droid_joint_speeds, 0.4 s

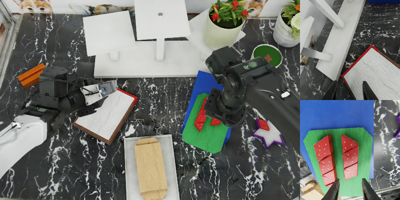R joints 24 95 79 -71 0 50, 283 -174 123, 5 2 -100, -43 -90 -4, 37. L joints -12 86 43 3 24 58, 372 163 108, 61 -52 -59, -79 -34 -51, 39. Camera -17 6 836, 44 1 -90, 2 -100 -1

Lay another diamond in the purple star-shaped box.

[0.00, 0.06, -0.01, 0.02, 0.00, -0.01, 0.58, 0.00, 0.00, 0.00, 0.00, 0.00, 0.00, 0.56]
